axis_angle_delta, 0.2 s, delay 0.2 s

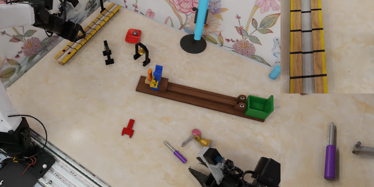R 241 -172 40, 18 85 -50, 98 -20 1, 40. L 443 456 100, 65 -4 -76, -4 -100 2, 75. Camera -7 -140 714, 46 30 -83, 54 -84 -1

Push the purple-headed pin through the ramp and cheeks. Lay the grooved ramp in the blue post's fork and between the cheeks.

right position: -0.1 0.0 -0.1; rotation: 0.06 1.00 -0.05 0.2; gripper: 4.0
left position: 0.4 2.1 0.0; rotation: 0.27 0.18 0.95 5.0; gripper: 7.6
